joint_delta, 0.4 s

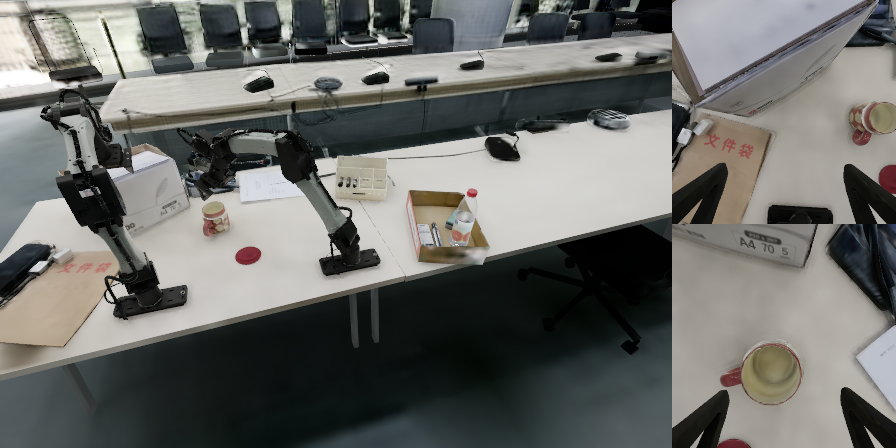R joints 51 125 118 -55 1 0, 337 103 158, 30 36 -88, 77 -63 1, 92. L joints 14 78 99 -84 5 11, 276 361 310, 45 2 -89, 3 -100 -1, 94. Camera -793 -48 849, 75 -20 -63, -26 -96 0

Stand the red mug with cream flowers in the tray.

R502527536480490489501
